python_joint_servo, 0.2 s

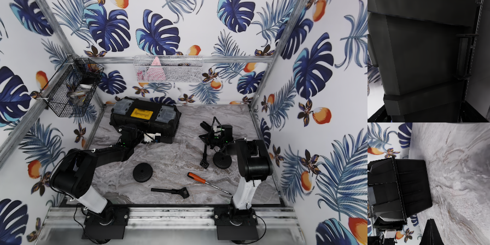R joints 3 106 45 25 -45 64, 415 -163 81, 54 73 -42, -27 -33 -91, 0. L joints -19 95 43 30 3 89, 436 146 143, 86 -34 -38, -36 11 -93, 86. Camera -125 -60 894, 63 0 -78, 0 -100 0
right.servo_j([0.052, 1.852, 0.790, 0.442, -0.780, 1.126])
right.gripper.move(0.000)
left.servo_j([-0.332, 1.661, 0.742, 0.531, 0.046, 1.552])
left.gripper.move(0.086)

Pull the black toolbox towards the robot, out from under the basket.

left.servo_j([-0.336, 1.540, 0.638, 0.472, 0.341, 1.747])
left.gripper.move(0.070)
